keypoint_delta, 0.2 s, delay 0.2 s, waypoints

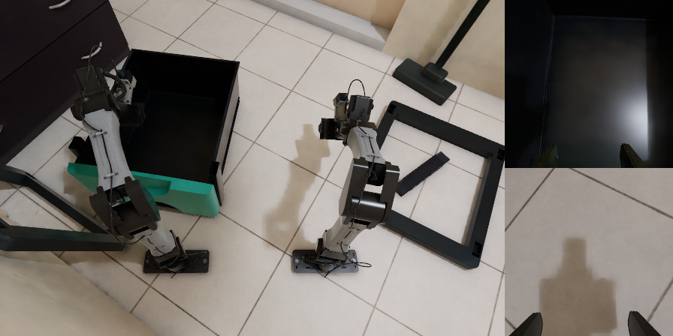R 265 874 605, -16 78 60, 99 16 6, 66. L -348 732 555, 5 83 56, 99 1 -10, 50. Camera 994, 0 89 46, 100 0 0

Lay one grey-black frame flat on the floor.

R588499467584532508579511421 L396508515519485513512487524
